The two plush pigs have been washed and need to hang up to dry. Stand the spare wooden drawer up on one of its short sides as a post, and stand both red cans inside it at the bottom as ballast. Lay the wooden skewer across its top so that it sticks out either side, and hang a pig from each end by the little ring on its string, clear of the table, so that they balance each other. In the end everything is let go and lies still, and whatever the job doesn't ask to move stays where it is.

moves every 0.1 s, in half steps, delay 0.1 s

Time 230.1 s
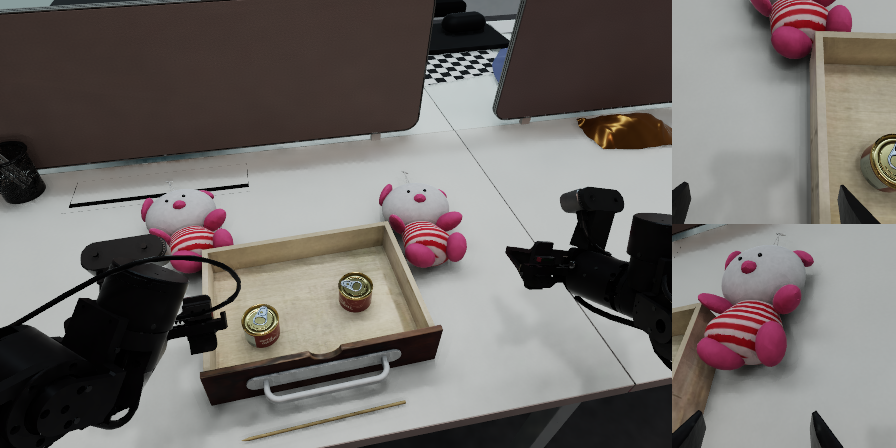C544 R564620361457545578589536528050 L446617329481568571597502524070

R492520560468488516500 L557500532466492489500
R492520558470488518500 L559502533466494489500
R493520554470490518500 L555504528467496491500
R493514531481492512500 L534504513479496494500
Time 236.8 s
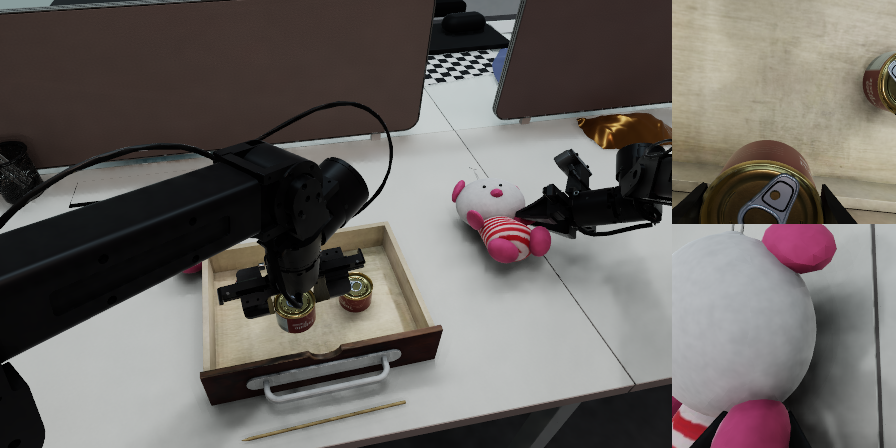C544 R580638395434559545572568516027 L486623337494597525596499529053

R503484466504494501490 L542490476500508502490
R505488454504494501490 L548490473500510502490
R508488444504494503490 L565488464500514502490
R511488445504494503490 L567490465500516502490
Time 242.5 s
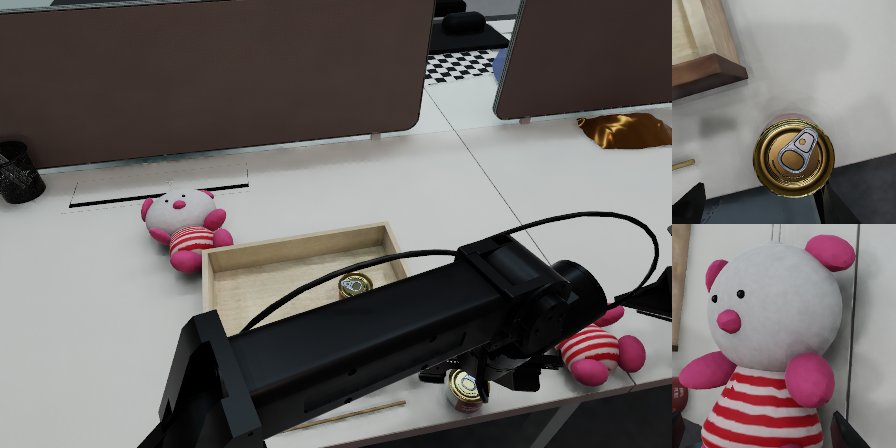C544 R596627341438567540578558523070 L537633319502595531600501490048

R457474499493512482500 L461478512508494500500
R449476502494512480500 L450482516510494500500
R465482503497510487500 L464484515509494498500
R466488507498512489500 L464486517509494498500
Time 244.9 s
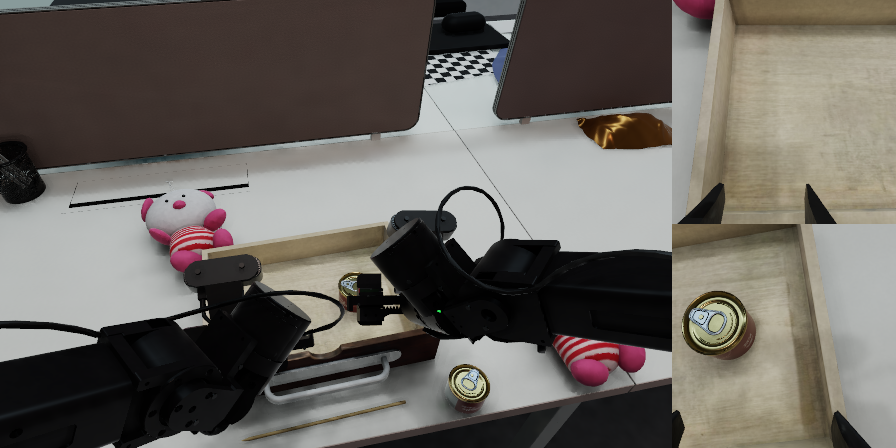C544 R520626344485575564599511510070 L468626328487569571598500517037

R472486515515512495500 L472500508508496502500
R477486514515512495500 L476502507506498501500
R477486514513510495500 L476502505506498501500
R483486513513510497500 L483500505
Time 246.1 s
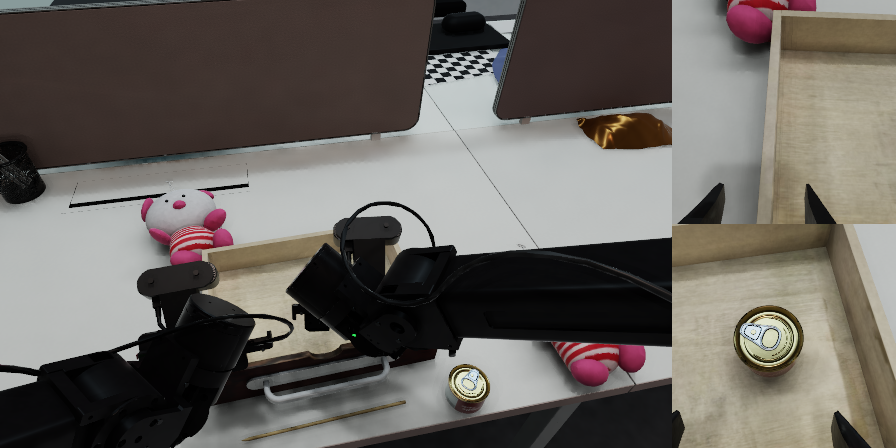C544 R506627345497570571600499504070 L456626330482561577597500522037

R504486511508506502500 L504502503
R504486511508506502500 L504502503
R504484511508506502500 L504502503
R502488509508504502500 L504502503
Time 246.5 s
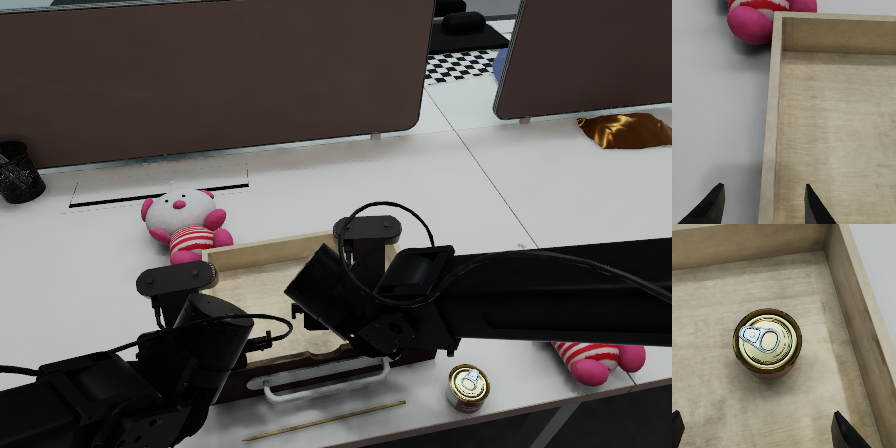C544 R507626345498569572600499504070 L456626330482561577597500522037

R501492506
R499494504
hold
hold
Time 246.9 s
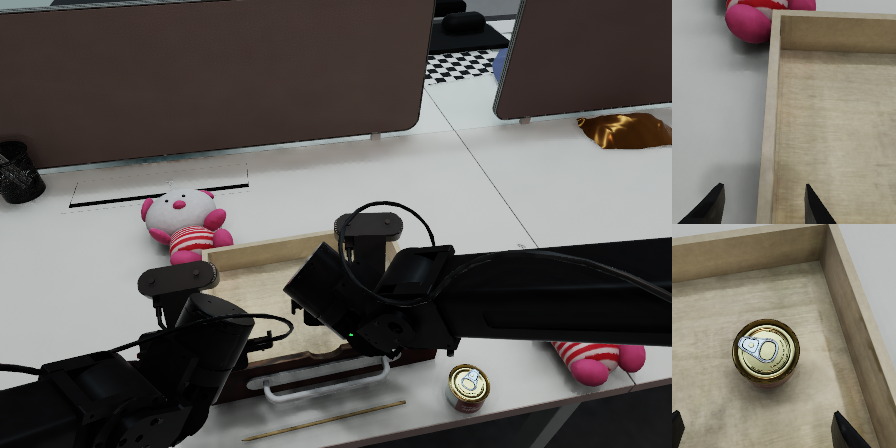C544 R507625346499567574600500502070 L456626330483562577598500522037

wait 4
R500516520 L494506521502500500500
R498532538500500502500 L487510544505500503500
R496546550 L488524547504500501500
R492548549496498499500 L494536540500502498500
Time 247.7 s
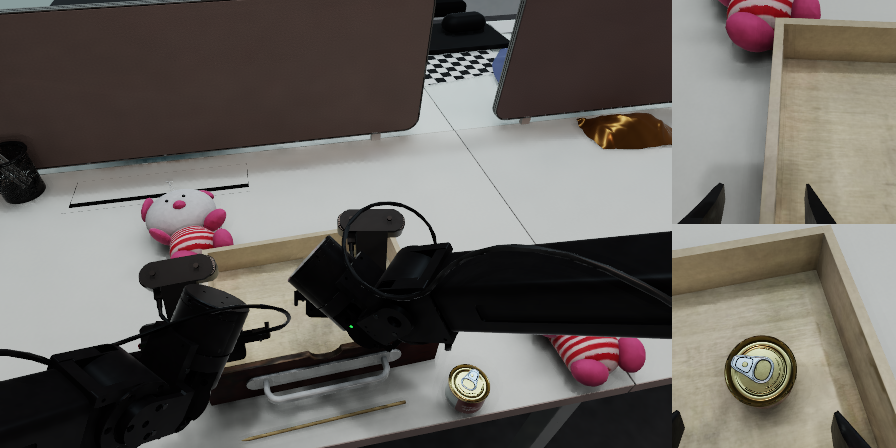C544 R507628352500566575600501500070 L454628335481561577597501523037

R488530528 L497528522
R488530518 L498524520
R488534516 L497526522
R490540516 L496526522
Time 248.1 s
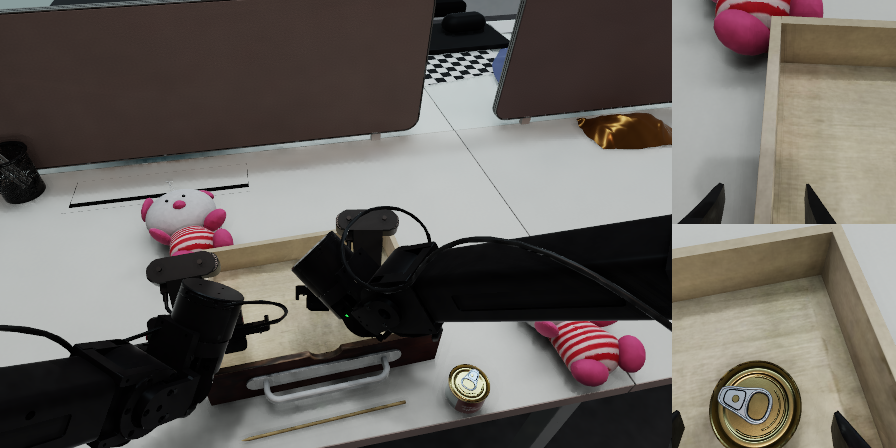C544 R507634358500566575600500499070 L453634340482561577597500522037

R494536511 L496520520
R492530507 L497514516
R493528505 L499510514
R493522503 L500506512
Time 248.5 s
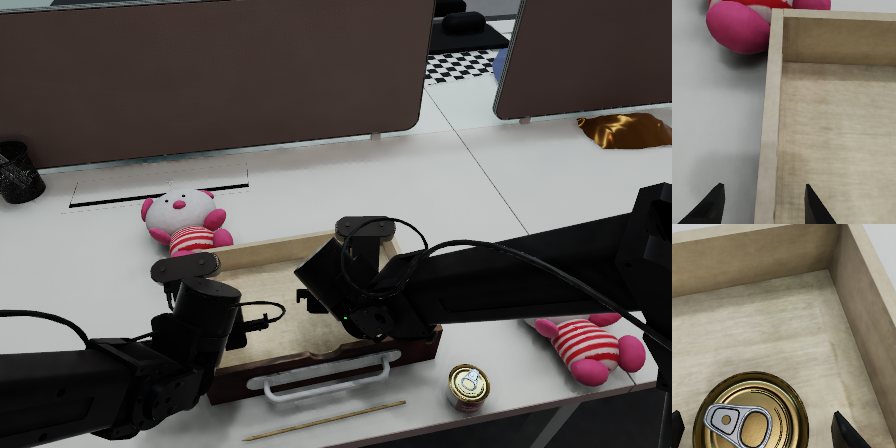C544 R507639360500566575600500499070 L452638344482561577597500522037

R496522501 L500506510
R496522501 L500508510
R494522501 L500508510
R494514499498496502460 L501502504500500498462
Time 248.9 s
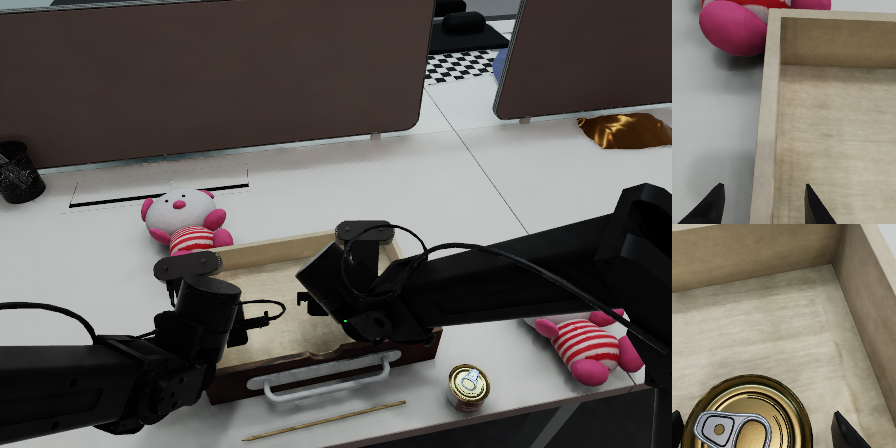C544 R507642361500566575600500499070 L452639346482561577598500522037

R495506497498498502460 L500496498500500498462
R495504497496498501460 L500496498500500498478
R497504495496498499460 L500496498500500498492
R495506497496496499460 L500496498502500498492
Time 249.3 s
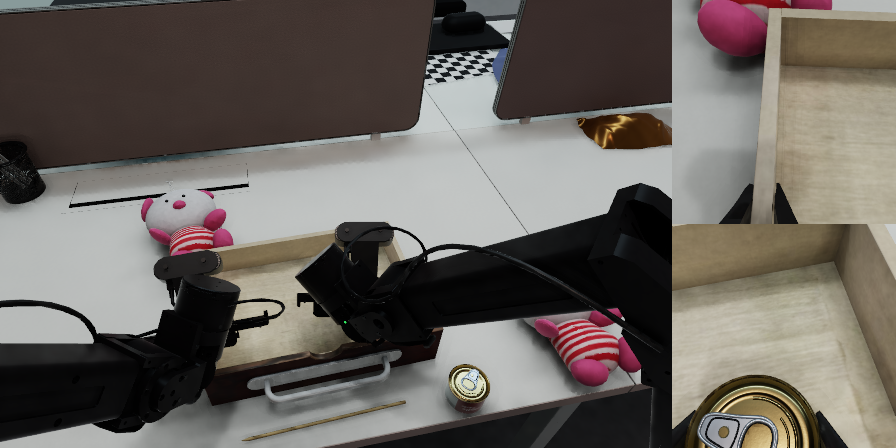C544 R507642361500566575600500500053 L452640346483561577598500522008

R495504497498496500460 L500498498502500498492
R495504497
R495504497
R496504497
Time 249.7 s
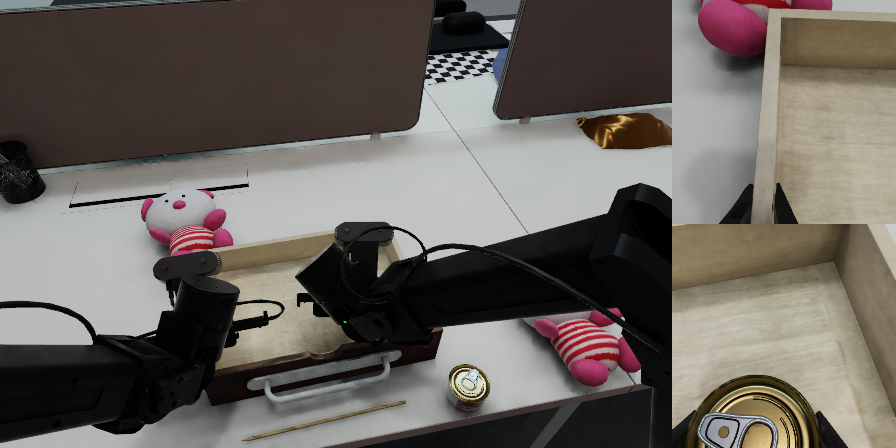C544 R507642361500566575600500500053 L452640346483561577598500522009

R496504497
R496504497
R498504498
R498504498
R498504498
R498504498
R500504498
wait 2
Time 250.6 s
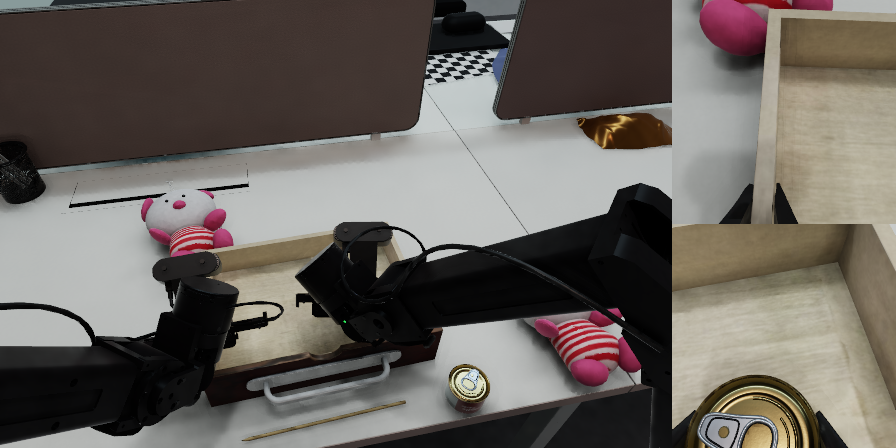C544 R506642361499566575600501501053 L452640346483561577598500522008

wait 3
R500474498
R500446498
R515422505500490500490
R528406520508482502490
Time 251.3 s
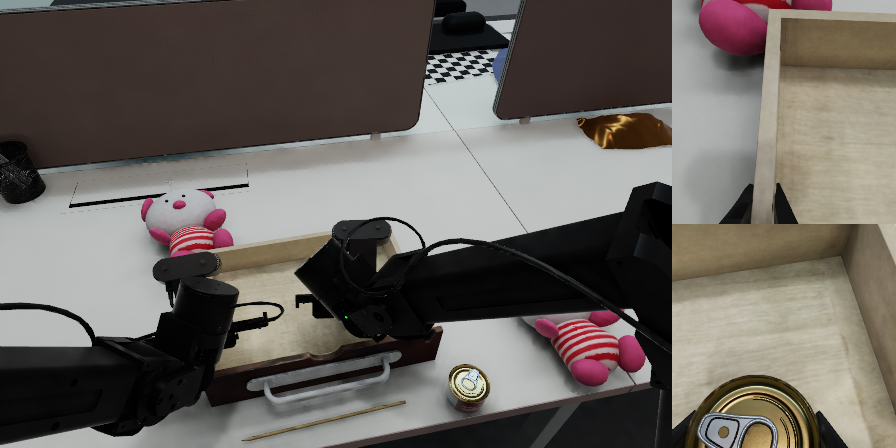C544 R506639359497570572600500504053 L452640346483561577598500522008

R528424522508482502490
R534446523508476500490 L506476499498500508492
R538454522506466499490 L511454496495500515492
R539452527510466500490 L510436502493500523492
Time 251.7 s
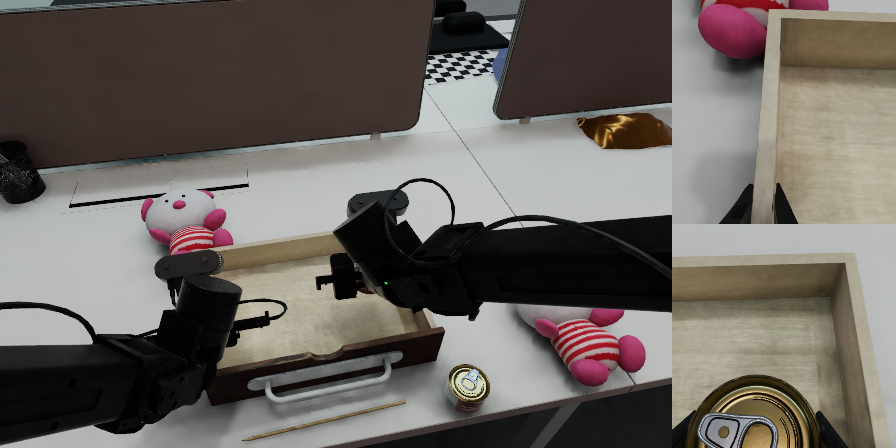C544 R511630361487570570599501517053 L452639346482561577598501521008

R533456527512470500490 L502428509495500525492
R528464524510472502490 L500424512494500527492
R516470520510484502490 L496450507496498518492
R518470520510484502490 L493450515498498518492
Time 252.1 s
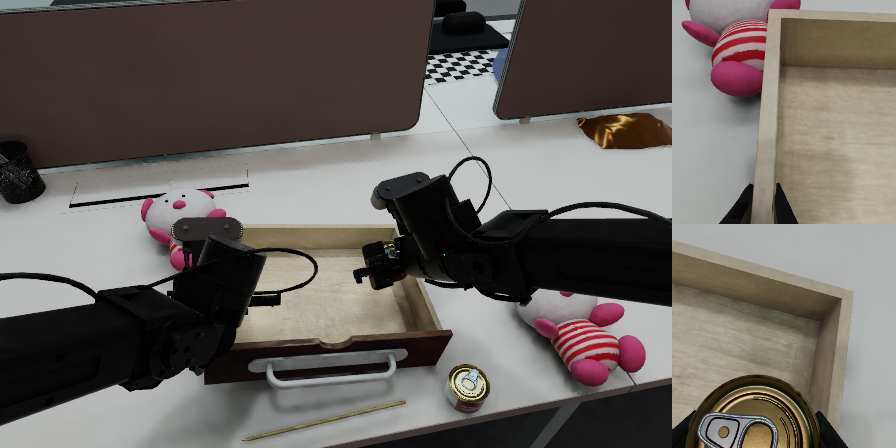C544 R519626364472570565592501538053 L455625347475561575597518518008

R524470521510478502490 L493436525497500524492
R535468526510476502490 L492424531498502530492
R535472526510474502490 L491426533498502530492
R532476521510472502490 L492428537498504530492
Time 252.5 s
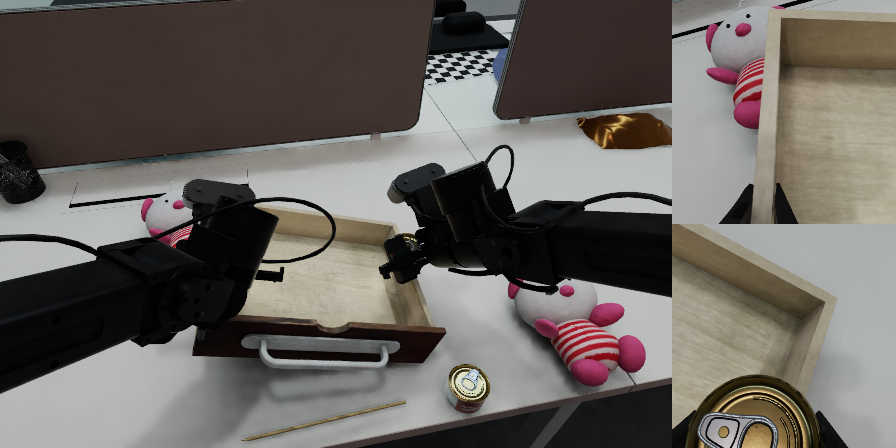C544 R524625366463570561586501551053 L455614352468559574593533513008

R533480519510472500490 L495432536498504528492
R533484519510472500490 L494430538498506528492
R535488520508470500490 L493428542500506531492
R529490518508472500490 L492436537500504529492
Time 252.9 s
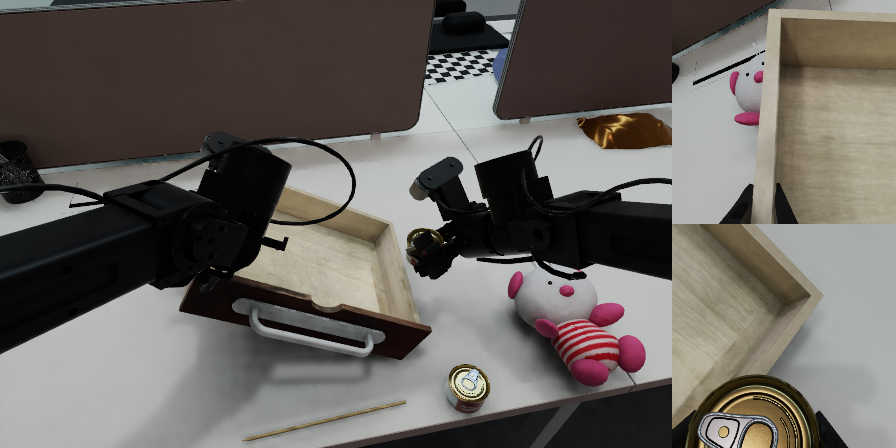C544 R531624368451569554575502566053 L456602359464555575587549506008

R529496518508470500490 L494436538502504531492
R530500521508466502490 L500432541501506533492
R525498517508472500490 L499444533502504529492
R525502517508468500490 L504442529504506531492
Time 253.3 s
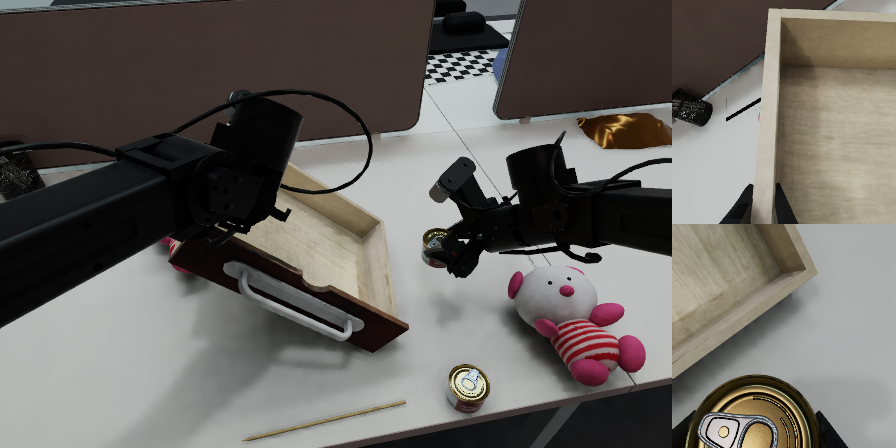C544 R536627369442569544563502578053 L458593366460549577578563500008

R527508518508462502490 L513434533503510535492
R521506515506474501490 L507450524503504527492
R518506510506474499490 L510452519506504530492
R516504513508468502490 L520446521507506536492
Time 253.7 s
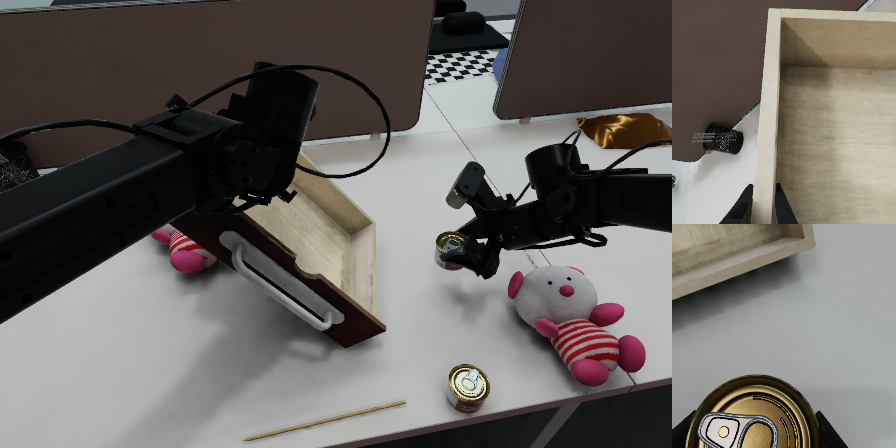C544 R542631372435569532546502589053 L461584372459541581564577494008

R522508513506472501490 L535440520508508542492
R518508510506476501490 L540444514507506544492
R490498510505484503490 L548450506509504545492
R469492512505492503490 L553456501509504545492
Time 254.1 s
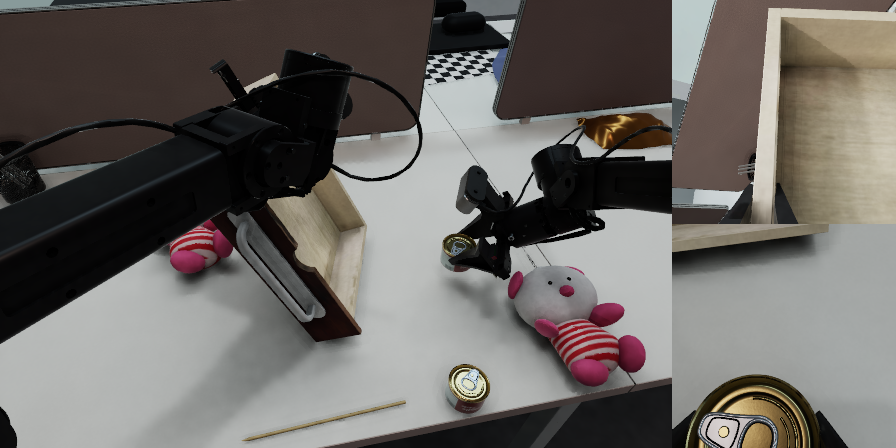C544 R545634373430568522531501595053 L471576376458528586543590491008

R454488513 L557464493509500543492
R456488517 L557472489510498539492
R459492520 L558480486509496535492
R463494523504504499490 L556484485508496530492
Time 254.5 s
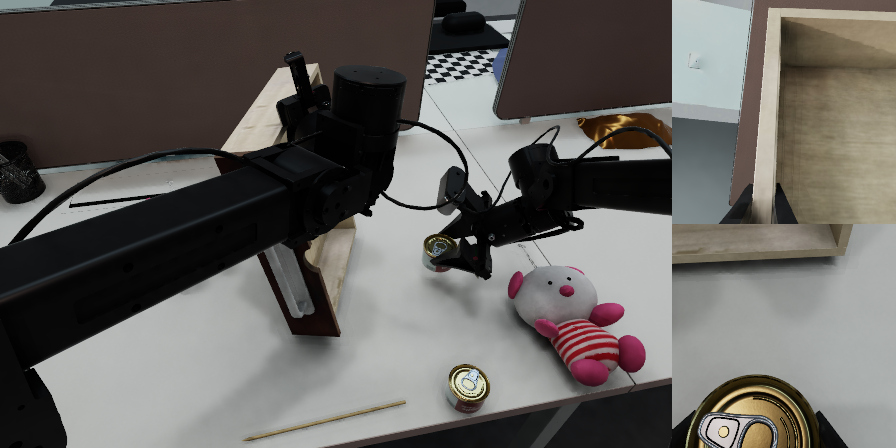C544 R537634374428567519527501596053 L484572375457513589518598495008

R461492522504504501490 L546488487505496524492
R461492522504506501490 L535492489504496519492
R461492522504506501490 L522494492503498513492
R465492523506504499490 L515494497502498509492
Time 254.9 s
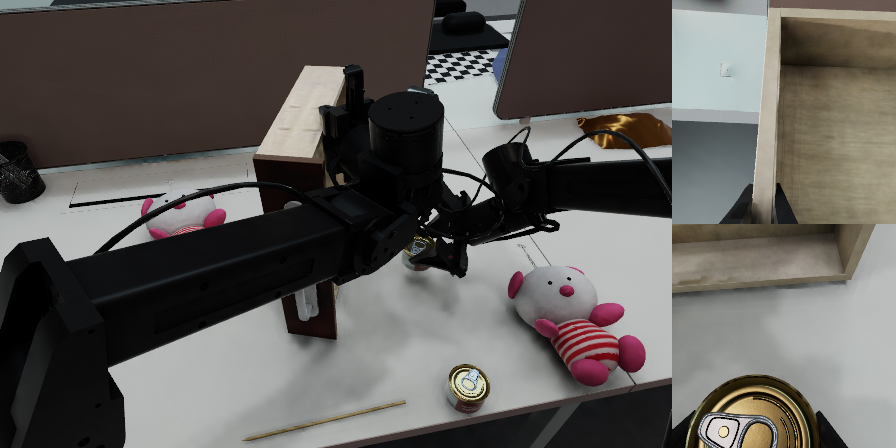C544 R529635375428567519527502596053 L494572373455503589504600498008

R477490522506504499490 L508494500
R482488519506504499490 L506498501
R482488519504504501490 L504498503
R482488519 L504500503
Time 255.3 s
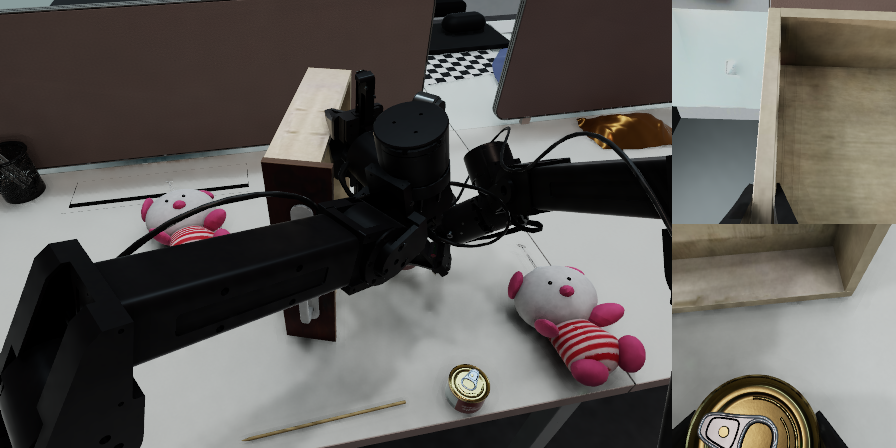C544 R524636376429567520528501596053 L495573372453502588501600499008

R484490517506504501490 L504502503
R492488517506504499490 L504502503
R490488516506504499490 L504502503
R490490516 L503502505
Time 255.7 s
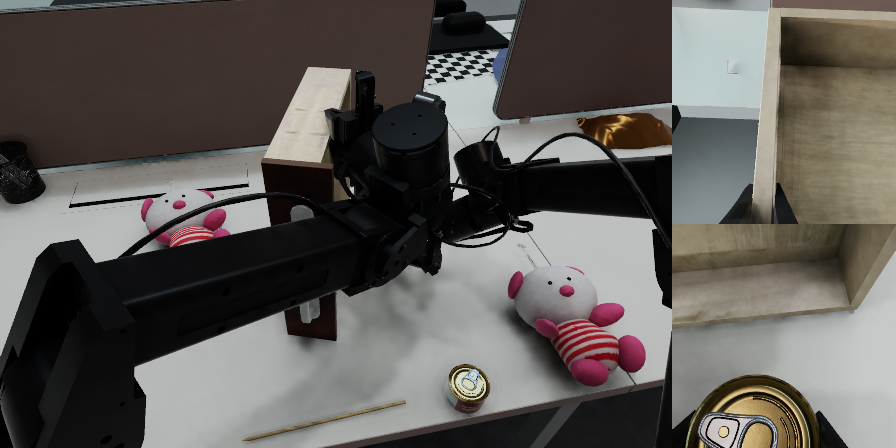C544 R521636377429567520528501596053 L495573372453501588501600499008

R486490518 L503502505
R488488518506502501490 L503502505
R494486517506502501490 L504502503
R499486516506504501490 L504502503
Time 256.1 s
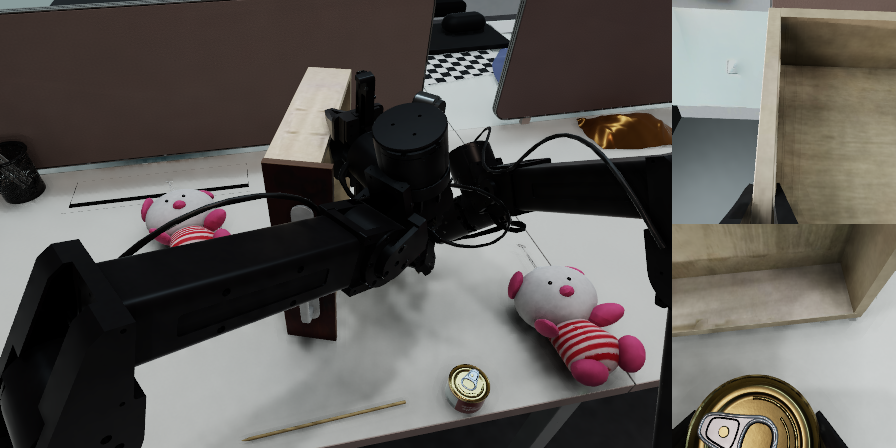C544 R519637377429568519528502596053 L495573372453501588501600499008

R501486515506504501490
R501486515506502501490
R501488513
R501488513
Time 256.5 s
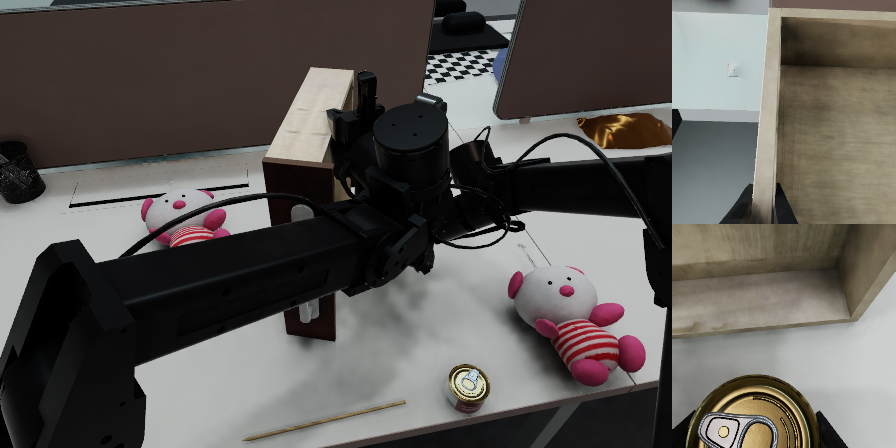C544 R519636378429567520528501596053 L496573373454501589501600499008

R502490511
R502492509
R501494504
R500496502
